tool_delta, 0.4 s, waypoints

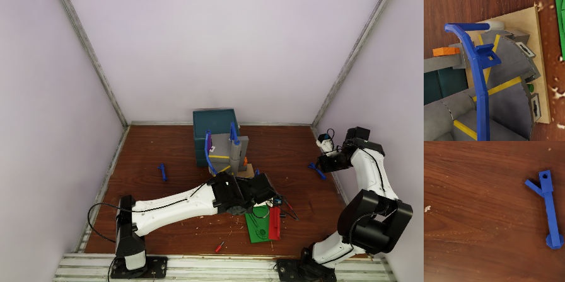R 466 706 459, -4 91 41, 98 -5 21, 36. L 116 634 311, 27 78 57, -8 60 -79, 31. Camera 874, 0 77 64, 100 0 0

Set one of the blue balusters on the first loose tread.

R499543546509482487500 L500497493502500500501
